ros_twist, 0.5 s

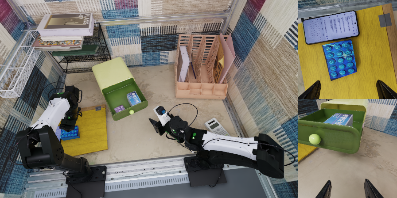R 215 -70 173, 75 58 -32, 61 -79 1, 50. L 254 387 123, 0 41 -91, 99 -9 -4, 86. Camera -150 -21 901, 55 -3 -84, -10 -100 -2

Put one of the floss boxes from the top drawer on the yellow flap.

right_twist: {linear: {x: 0.000, y: 0.000, z: 0.000}, angular: {x: 0.00, y: 0.00, z: 0.00}}
right_gripper: {position: 0.050}
left_twist: {linear: {x: 0.064, y: -0.163, z: 0.123}, angular: {x: 0.16, y: -0.12, z: -0.69}}
left_gripper: {position: 0.074}
